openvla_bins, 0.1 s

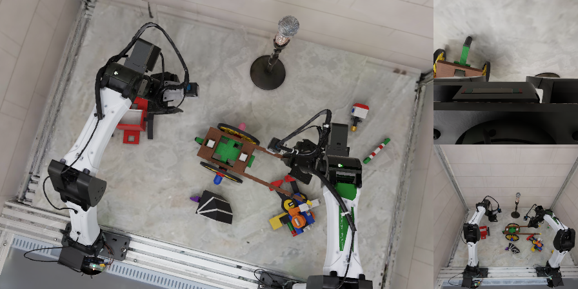R 191 39 982, -43 -7 90, -42 90 -13, 10. L -104 -122 992, 54 15 83, 5 -99 14, 54. Camera 1139, 0 -13 -99

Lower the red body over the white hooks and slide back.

128 128 128 128 128 128 0 128 128 128 128 128 128 153
